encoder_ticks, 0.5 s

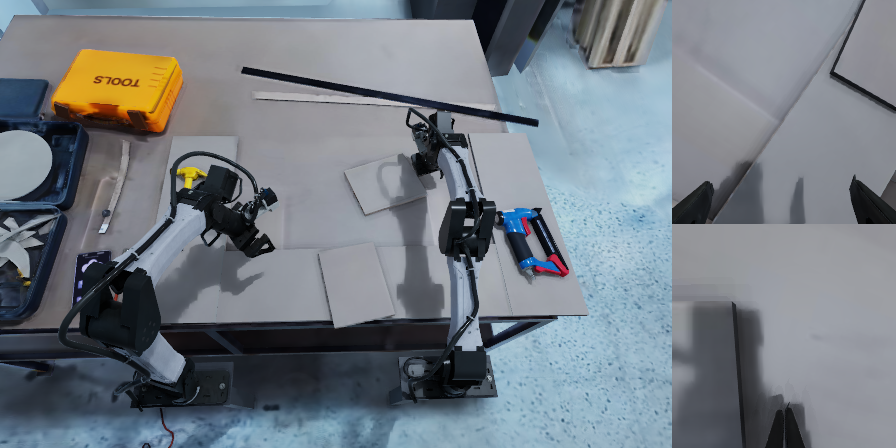R joints -1 155 143 -54 0 -20, 610 -325 24, 41 0 -91, 29 -95 13, 0. L joints -16 99 74 -50 24 33, 337 141 119, 12 -46 -88, -80 -57 18, 92. Camera -88 -24 985, 46 -3 -89, -3 -100 1
2032,3816,3678,1428,2045,1819,0,1863,3178,2892,1482,2327,2423,92

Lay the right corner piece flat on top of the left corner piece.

2035,3802,3593,1513,2042,1817,0,1863,3178,2892,1482,2327,2423,91
